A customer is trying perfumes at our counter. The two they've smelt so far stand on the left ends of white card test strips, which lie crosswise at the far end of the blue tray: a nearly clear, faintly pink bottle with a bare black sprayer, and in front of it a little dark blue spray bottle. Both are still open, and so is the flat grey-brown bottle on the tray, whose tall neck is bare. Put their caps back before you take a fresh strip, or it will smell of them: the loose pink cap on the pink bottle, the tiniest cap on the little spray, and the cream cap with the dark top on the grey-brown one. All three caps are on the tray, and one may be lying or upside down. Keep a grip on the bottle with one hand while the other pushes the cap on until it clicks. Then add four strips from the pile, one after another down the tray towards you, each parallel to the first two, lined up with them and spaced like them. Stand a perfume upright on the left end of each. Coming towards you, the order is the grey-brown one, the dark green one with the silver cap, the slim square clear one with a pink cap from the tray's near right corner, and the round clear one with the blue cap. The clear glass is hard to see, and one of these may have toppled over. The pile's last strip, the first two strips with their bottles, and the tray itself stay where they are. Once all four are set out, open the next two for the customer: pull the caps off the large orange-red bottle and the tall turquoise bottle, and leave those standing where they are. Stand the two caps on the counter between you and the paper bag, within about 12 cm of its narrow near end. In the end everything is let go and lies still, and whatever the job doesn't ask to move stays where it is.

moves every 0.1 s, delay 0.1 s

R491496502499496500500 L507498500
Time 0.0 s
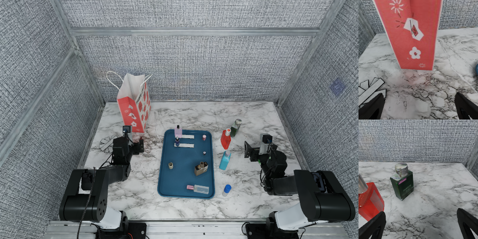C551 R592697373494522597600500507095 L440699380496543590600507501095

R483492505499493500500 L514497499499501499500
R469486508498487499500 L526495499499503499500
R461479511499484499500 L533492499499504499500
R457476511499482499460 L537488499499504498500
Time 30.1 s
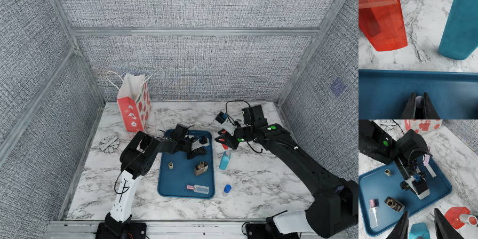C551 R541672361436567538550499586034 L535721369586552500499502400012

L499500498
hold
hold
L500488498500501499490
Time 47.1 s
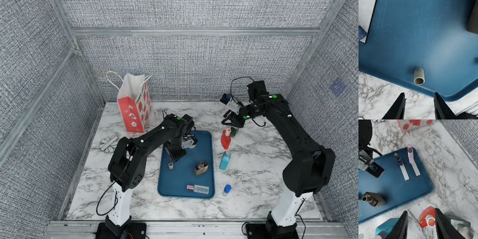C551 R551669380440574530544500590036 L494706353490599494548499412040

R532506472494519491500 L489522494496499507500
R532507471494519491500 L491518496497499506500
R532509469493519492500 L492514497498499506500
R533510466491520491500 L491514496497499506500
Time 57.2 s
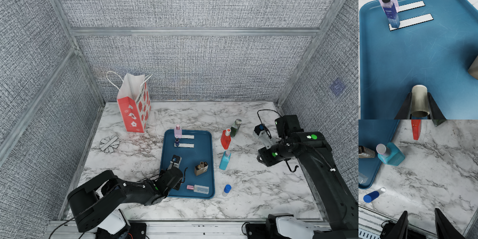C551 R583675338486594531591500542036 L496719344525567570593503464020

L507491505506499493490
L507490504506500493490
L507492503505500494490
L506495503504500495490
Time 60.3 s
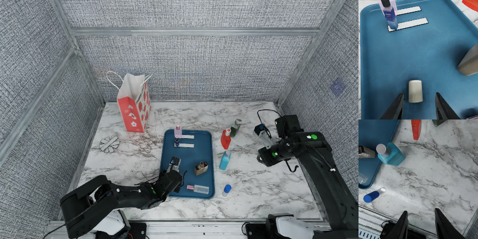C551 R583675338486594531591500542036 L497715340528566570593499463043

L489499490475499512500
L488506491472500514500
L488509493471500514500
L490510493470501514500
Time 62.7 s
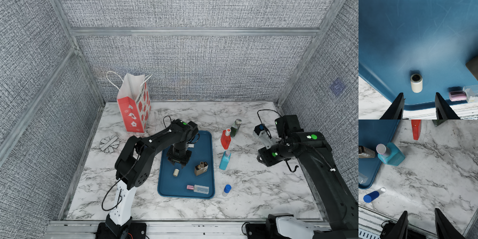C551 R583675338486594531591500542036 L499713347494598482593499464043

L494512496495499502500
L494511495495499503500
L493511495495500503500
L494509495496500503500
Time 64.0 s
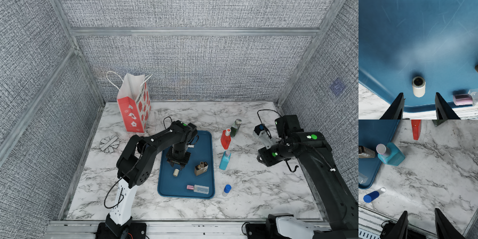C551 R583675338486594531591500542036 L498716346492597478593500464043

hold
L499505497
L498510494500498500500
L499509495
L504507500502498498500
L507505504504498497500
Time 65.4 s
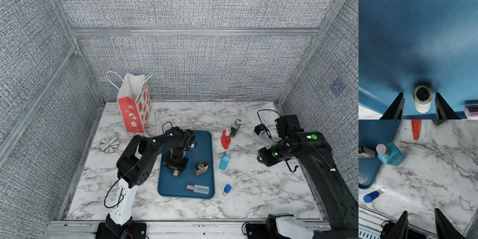C551 R583675338486594531591500542036 L495723342490596475594501466043

L506500504503499498500
L506499505503499498500
L505499504503499498500
L504498503502499499460
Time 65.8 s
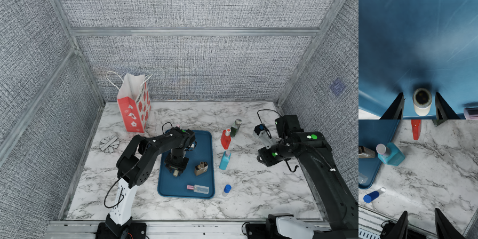C551 R583675338486594531591500542036 L495724342491597476594500466043

L503498502502500499460
L502498500501500500478
L501498501501500500480
L501498501501500500480
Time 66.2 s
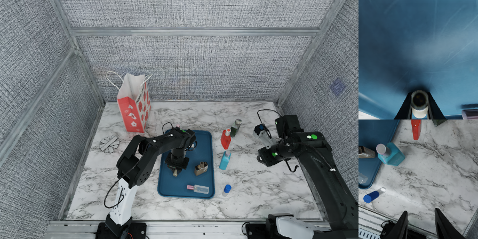C551 R583675338486594531591500542036 L496724343492597477594500467020

L501498501501500499480
L500498501
L500498501
L500498501
L500498501
L500498501
L500498500
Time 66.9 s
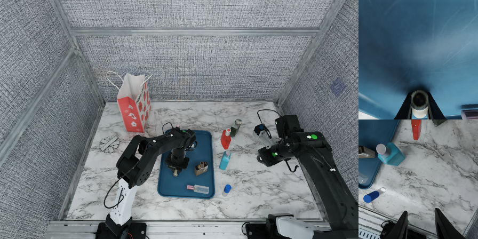C551 R583675338486594531591500542036 L496724343492597478594500467020

L499498499
L499498499
hold
hold
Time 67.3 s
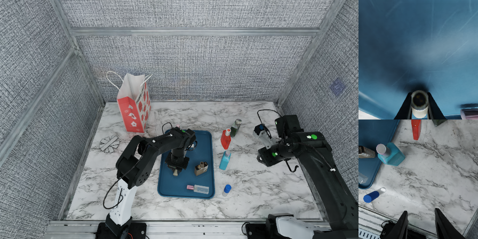C551 R583675338486594531591500542036 L496724343493597478594500467020

hold
L500491499
L500483499
L499474501501500500490
L500468504504501500490
L502474509512500497490
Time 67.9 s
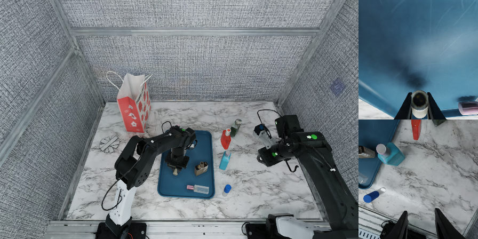C551 R583675338486594531591500542036 L496720343493597479594500467020

L504484513519500496490
L503493512523500494490
L505498514526499493490
L506498517528498492490
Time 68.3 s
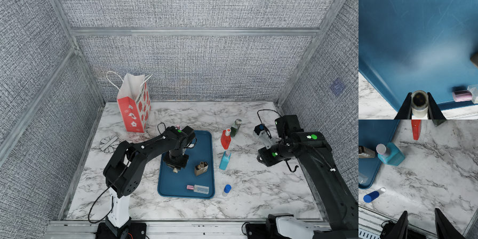C551 R583675338486594531591500542036 L496714343499600493594499466020

L509496521529498491490
L510494522530498490490
L510493523531498490490
L510492523531497490490
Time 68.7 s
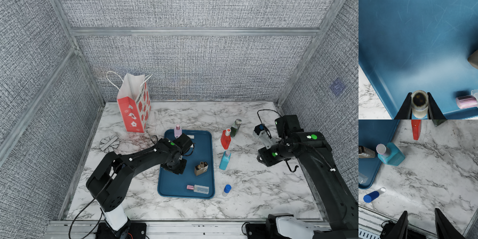C551 R583675338486594531591500542036 L496713342506599515594500465020

L511490524531497489490
L512488525532497488490
L511486524532497488490
L512484524532497488490
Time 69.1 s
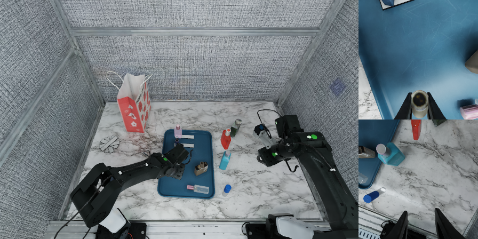C551 R583675338486594531591500542036 L496714343514591538593501464020

L513481524533497487490
L512479524533497487490
L512477523534497486490
L512477522534497486490
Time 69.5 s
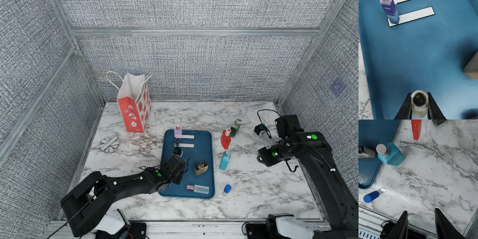C551 R583675338486594531591500542036 L496714344521578559593502464020

L511478521534498486490
L509485518527498488490
L508492515520498491490
L508493512514498493490
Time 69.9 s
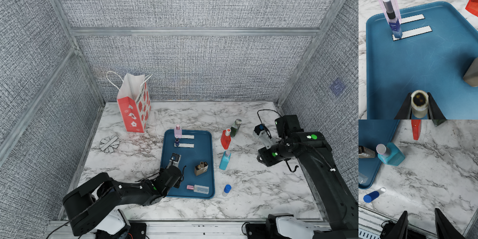C551 R583675338486594531591500542036 L497715345527561574593502464020

L507495510511498495490
L504497508508498496490
L502501507506498498490
L501503505505498499490
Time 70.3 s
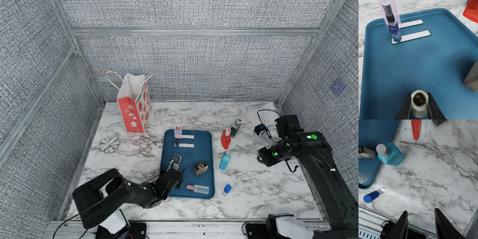C551 R583675338486594531591500542036 L498716346529556577593502464020

L502503506504498499490
L502504505504498498490
L501502505504498498490
L502501505504498498490
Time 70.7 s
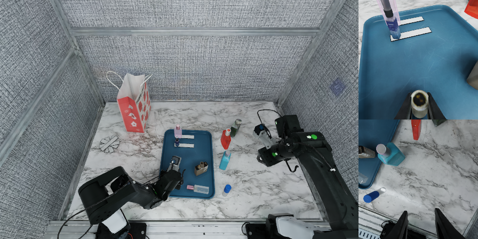C551 R583675338486594531591500542036 L498718346529556577593502464020

L503500506504498497490
L503499506504498497490
L502498506503498498490
L502497505503499498490
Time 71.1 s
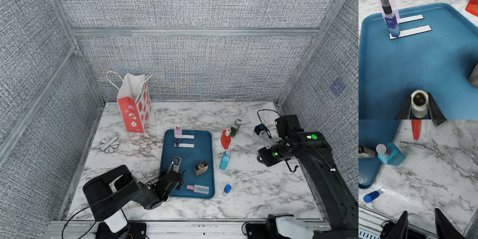C551 R583675338486594531591500542036 L498720346529556578593502464020

L501497505503499498490
L501497505503498498490
L501497505503498498490
L501497504503499498490
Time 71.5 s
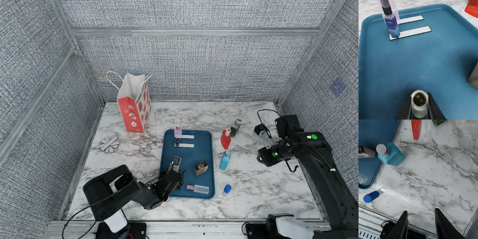C551 R583675338486594531591500542036 L498719346529555578593501464020

L500498504502499499490
L500498503
hold
hold
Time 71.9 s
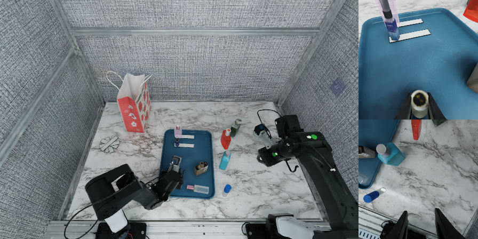C551 R583675338486594531591500542036 L499719347530554579593500464020

hold
hold
L500500500500500500524
L500500500500500500524
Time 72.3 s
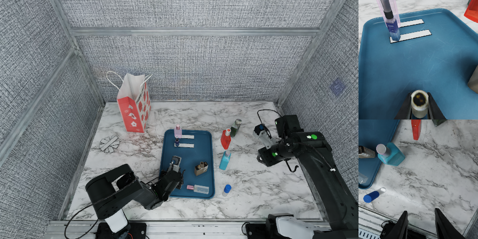C551 R583675338486594531591500542036 L498719347530553579594501465021

L500500500500500500520
hold
hold
hold
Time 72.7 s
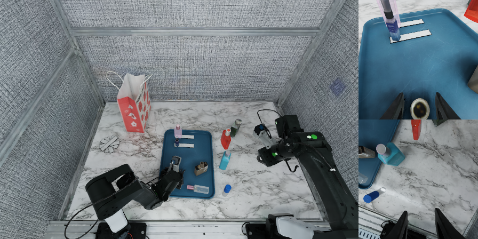C551 R583675338486594531591500542036 L498719347530553579594501465043

R494503501499503500500 L496496495500499501500
R487507502497506499500 L492493489500498502500
R477510503495512498500 L484489479499498504500
R471512504494518498500 L478487471497499505500
R467512503494522498500 L476482472493504506500
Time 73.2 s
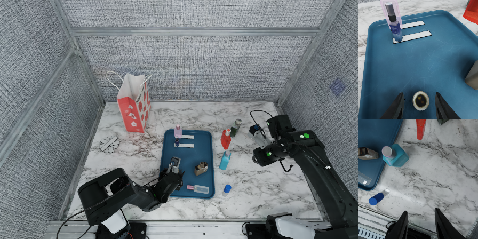C551 R578677338487595528592501539036 L497715344529552580594502465043

R466510503494524498500 L476479476490509508500
R469506503495523498500 L479483478488513509500
R469507502495522498500 L478487483486517510506
R468508499494521498500 L478487488485520510506
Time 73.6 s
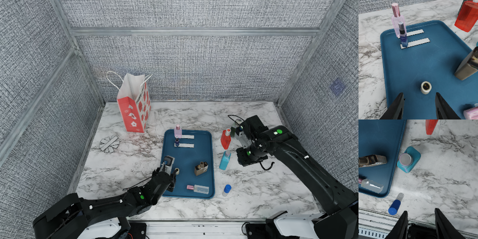C551 R565681338492597521597502525036 L491703339533553578592502460044

R465511496493520497500 L478482490485522509500
R478508497495516497500 L490489487487520506500
R479508496494515498500 L493488487489520505500
R477508495494515498500 L490487490489518504500
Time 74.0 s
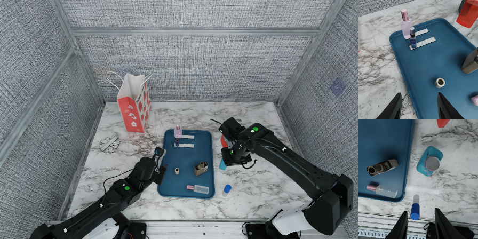C551 R553684337496599515599503512036 L482695342537561570587504451048

R468509495492515498500 L482475498492515502500
R472510493492512498500 L488473498495513500500
R471511493491514499500 L492474496495514500500
R470511492491515499500 L491477496494513500500
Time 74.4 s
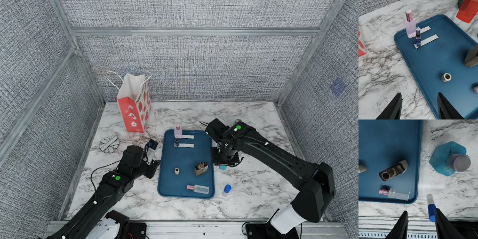C551 R542687337497600509600503501036 L474689345539566564584504445048

R464512493490516498500 L487473500494512500500
R462515492489516498505 L493480497496510499500
R463516493488517498505 L503490491497510498500
R465516494488517498500 L509498486497509498500
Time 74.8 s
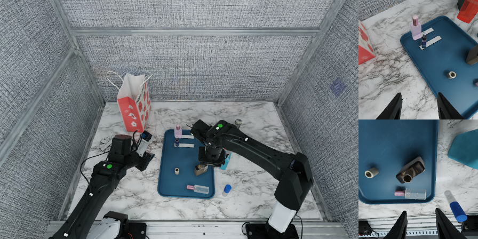C551 R529691337496600501599504488039 L468682348540569561581505442048

R465517495488516499500 L508498488497507497500
R465518496488516499500 L507497491498505497500
R467518497488516498500 L507495493499504497500
R468520500489515498500 L506494495499503497500
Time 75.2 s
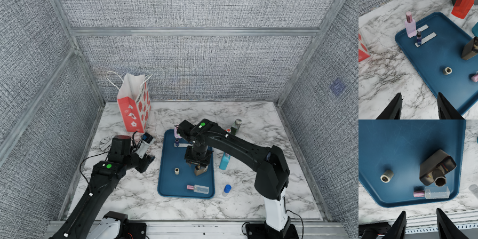C551 R516697338493599492596505473040 L469683346542571557578503438048

R470522503489515498500 L504494497
R472523504489514498500 L502494499
R476523505490513498500 L501496500
R482522503491511498500
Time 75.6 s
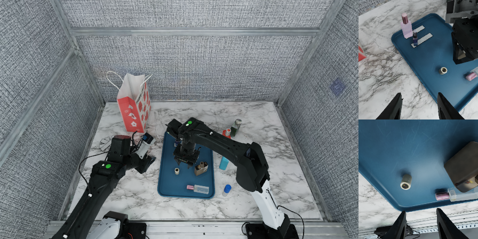C551 R505702342489598486592505462040 L470682345545570555577501436048

R488519501492509497500
R492516500493507497500
R494513499494506496500
R499513496495504496500
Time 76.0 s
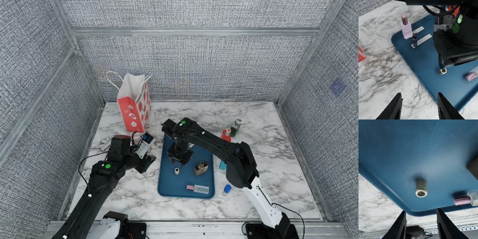C551 R497708346485597482588505453040 L471681345545570555577501436048

R503514494496503495500
R506515493497502495500
R505518493497501495500
R505518494498501495500
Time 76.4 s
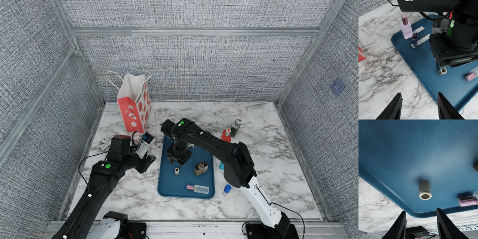C551 R496710346485597481587504451040 L471681345545570555577501436048

R503517495499501496500
R504516495498501496500
R505512495498500496500
R504508495498500496500
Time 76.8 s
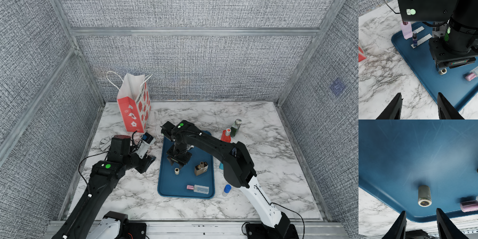C551 R496713346485597481586504450040 L471681345545570555577501436048

R505508495498500496500
R505508495498500496500
R505508495498500496500
R505508495498500496500
R505508495498500496500
R505506495498500496500
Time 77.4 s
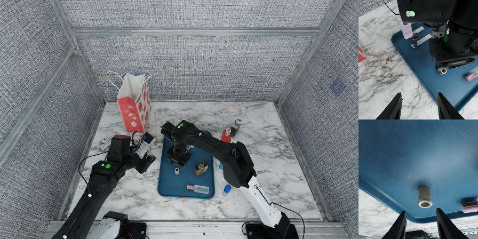C551 R496714346486597481586503450040 L471681345545570555577501436048

R504503496499500497500
R503501498
R502500500
hold
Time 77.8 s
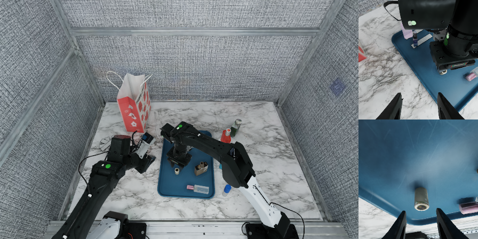C551 R497715344488597479587500450040 L470681345545570555577501436048

hold
hold
hold
R499504499
R499509497
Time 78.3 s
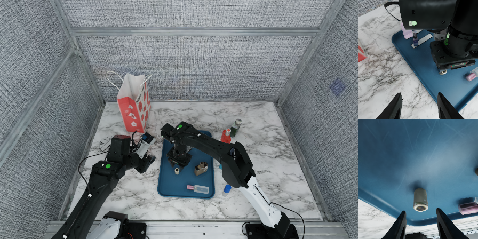C551 R497715344489597479587499450040 L470681345545570555577501436048

R497511497
R494508500
R491502503503500504500
R492502504503500504500
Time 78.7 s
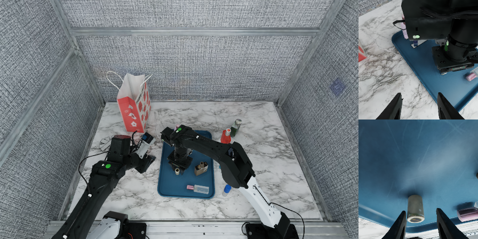C551 R498720342492597477586496450040 L470681345545570555577501436048

R492502503502500503500
R492503502502500503500
R492503502502500503500
R493503502502500503500
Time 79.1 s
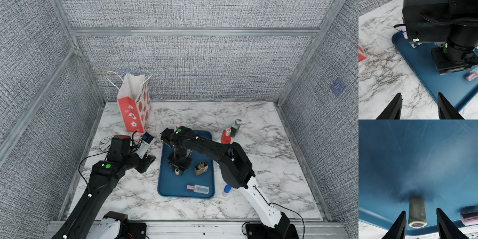C551 R498721342491597478586497450040 L470681345545570555577501436048

R494502503
R495500503502500503500
R494498503502500503500
R495498503
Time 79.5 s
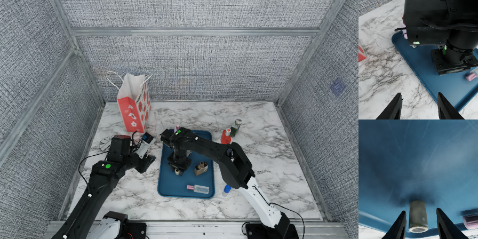C551 R498722342491597478586497450040 L470681345545570555577501436048

R494496504502500503500
R495496503501500502460
R496496502501500502460
R497496502501500502479
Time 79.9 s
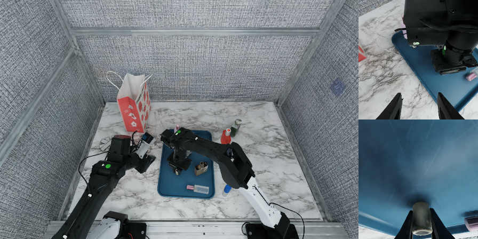C551 R497723342490597479586498450022 L470681345545570555577501436048

R497496502501500502479
R497496501500500501479
R498496501
R499497500
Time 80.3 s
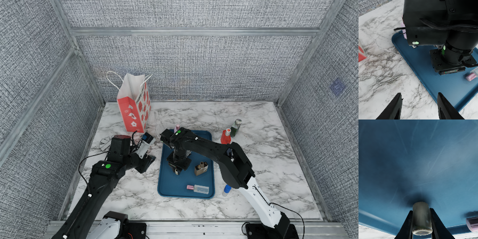C551 R496722343489597480586499450021 L470681345545570555577501436048

R502500498
R503501497
R503501497
R502501498
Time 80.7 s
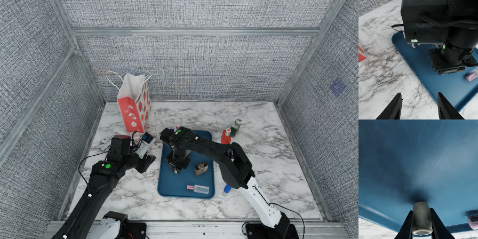C551 R496721343488597480586500450021 L470681345545570556577501436048

R502501499
hold
hold
hold
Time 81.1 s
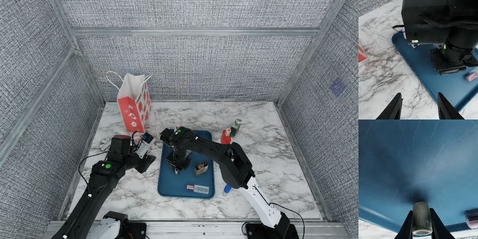C551 R496721343489597479586499450021 L470681345545570556577501436048

R500492500
R500483500
R504470500501501501490 L507502499503502498500
R508460501501502501490 L514504499506503496500
R509465500 L515505499505504496500
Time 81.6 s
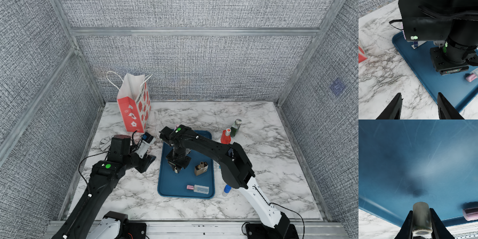C551 R496718343490597479586498450022 L471681345546569556577501436048

R516459501501505501490 L522508498508505494500
R525457503502508502490 L528506501511506491500
R527463503501509501490 L526507500510506492500
R531465502501509500490 L528507502510507491500
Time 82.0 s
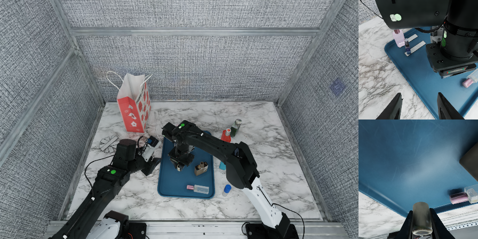C551 R501709342489597479585498447022 L478684344553562558573502431048

R531468500500509500490 L531507503511508490500
R535469497499509499490 L537513500510509489500
R537465498500510500490 L540514497511511488500
R537462499501510500490 L541508497513511486500
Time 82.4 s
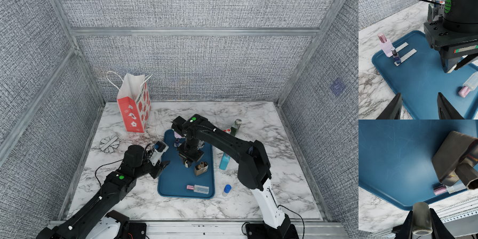C551 R508701342488597480580498440022 L486687344561554558568502427048

R536464498500509500490 L540503497514511486500
R533467500500508500490 L540502495514511485500
R530470502500507500490 L541503493513512484500
R527472503500506500490 L539505491512512484500
